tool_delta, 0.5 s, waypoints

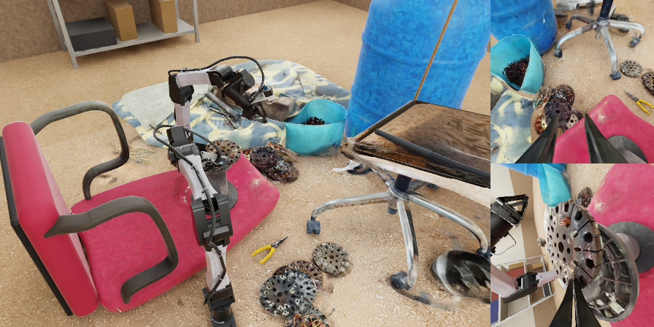R -136 785 1008, 37 55 75, -13 83 -54, 0. L 77 756 1224, 73 68 -3, -10 6 -99, 34. Camera 1112, 0 63 78, 100 0 0

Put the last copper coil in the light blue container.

R501515511495502496500 L488569448486503514501
